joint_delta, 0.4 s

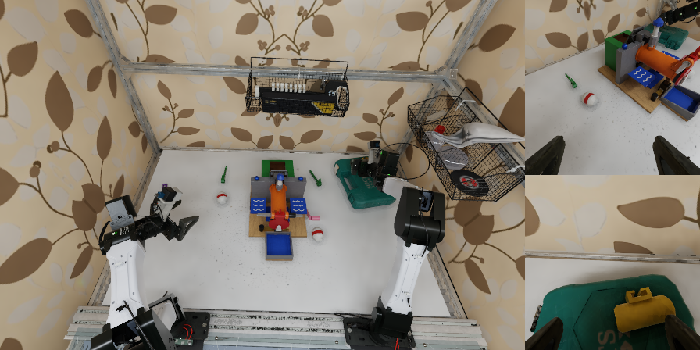R joints -9 128 89 9 -13 -6, 615 -371 91, 86 9 -50, 8 -100 -3, 94. L joints 28 57 44 -37 59 47, 273 289 215, 70 -59 -41, -65 -76 0, 85. Camera -128 51 879, 64 1 -77, 3 -100 1

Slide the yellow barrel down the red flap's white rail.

R484497502515531503501 L500500500500500500501
